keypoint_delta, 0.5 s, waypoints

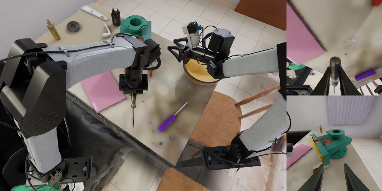R 145 453 482, -79 21 58, 59 0 81, 49. L -19 532 289, -2 100 1, 100 2 4, 22. Camera 605, 4 89 46, 100 -4 0

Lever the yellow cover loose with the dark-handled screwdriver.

R500500500497500496503500504 L499527510487498484530500485
